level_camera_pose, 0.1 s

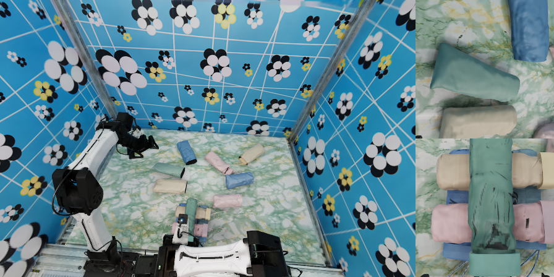R -77 747 158, 5 80 59, 99 2 -11, 76. L -276 687 525, 43 87 24, 86 -47 21, 92. Camera 874, 1 74 67, 100 -2 0
R481687289505580559599502489076 L431672381543587524586453521092

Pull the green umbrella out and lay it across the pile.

R488673288507581559599500488092
